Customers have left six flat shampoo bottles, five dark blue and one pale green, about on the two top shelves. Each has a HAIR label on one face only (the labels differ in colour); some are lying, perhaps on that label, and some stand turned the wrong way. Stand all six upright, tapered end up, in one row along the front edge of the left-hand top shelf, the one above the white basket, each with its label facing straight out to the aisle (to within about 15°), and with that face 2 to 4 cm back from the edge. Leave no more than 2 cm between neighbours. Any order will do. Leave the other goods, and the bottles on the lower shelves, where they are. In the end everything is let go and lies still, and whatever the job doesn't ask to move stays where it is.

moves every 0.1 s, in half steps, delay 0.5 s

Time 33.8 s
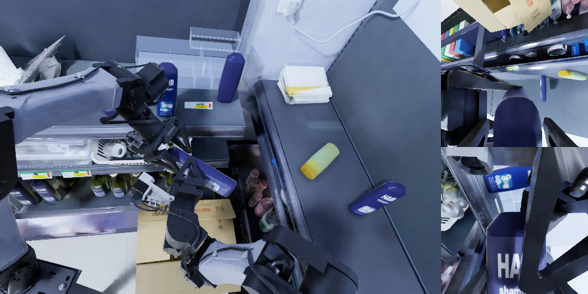C555 R509635329502500600515401500056 L506630329573561467538504592063

L401494490536514521500
L396488493544514521500
R480486513501496514490 L393490492546516522500
R462470523502492528490 L393502490543516525500
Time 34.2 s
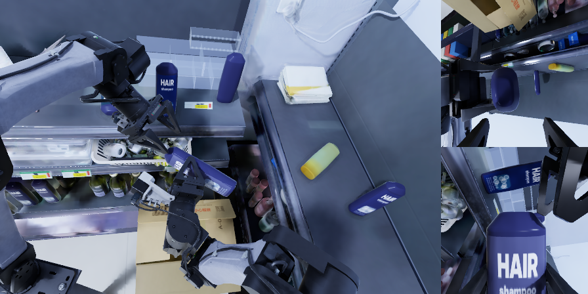C555 R509634329502499600517401499056 L497622335574562472537498593063

R448458534504488542490 L393514490541516527500
R439456539503484549490 L395520489539516528500
R437464539501480549490 L395518491539516528500
R433470540499478549490 L398514493541516527500
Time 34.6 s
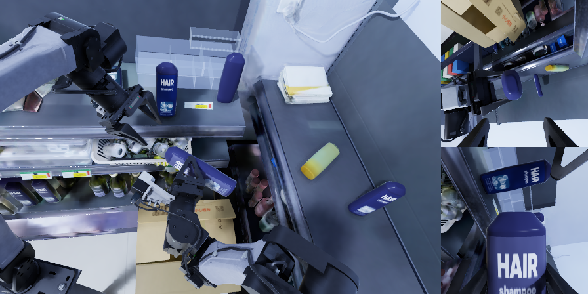C555 R509634329503499600518402498056 L484616337570570486541478589063

R433472538499476549490 L398514493541516527500
R431468538499474549490 L400512492541516527500
R430466537499474549490 L403512496541516527500
R430464537500474551490 L403510498542516529500
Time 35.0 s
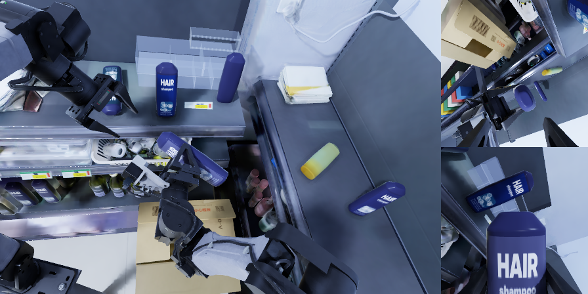C555 R502624335500494600541409494056 L470613337564577502547460579063

R430462537500472551490 L406510501542518529500
R432462536502472553490 L406510501544518529500
R435460538502472553490 L409508505544518529500
R435458538502470553490 L411506506546516529500
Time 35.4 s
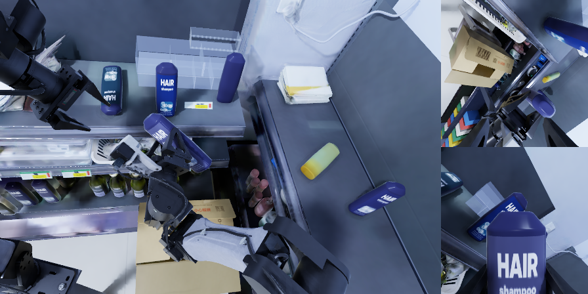C555 R493618341494490599562422496056 L456609337557580519554446565063

R437456537502470553490 L439508512534514523500
R437454539502468553490 L464514512522514517500
R438456541502468553490 L485518516510512510500
R438460543504468552490 L489520515506508507500
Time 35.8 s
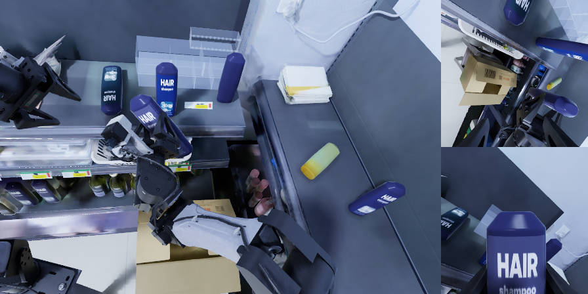C555 R484612346488485598580440501056 L442607336551579534562439550063

R440468551502470553490 L489520515503504505500
R439476557502474555490 L489520515
R452498567502482545490 L491518512
R465514570504488536490 L492512510
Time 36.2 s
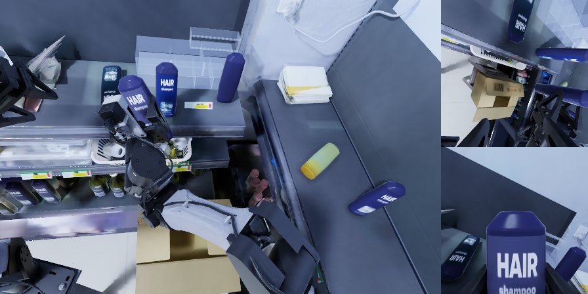C555 R476605353483479596592463508056 L436605336546578543569438538063

R476528567502492526490 L494508508
R486520546500492516490 L495506505
R492514535500494510490 L497508503
R493502524504494509490 L498506500
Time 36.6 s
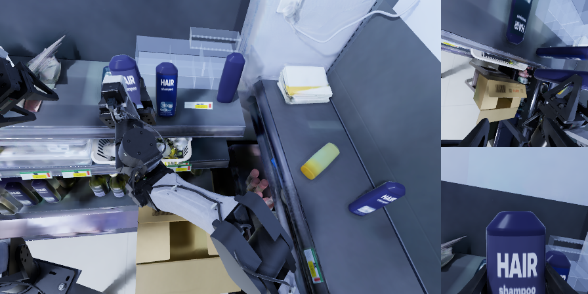C555 R469602362482471594598487515056 L435606336546578543571439536063

R493494522507494511490 L498506498
R495498522506494509490 L498504498
R498500519504496507490
R498496517504496507490
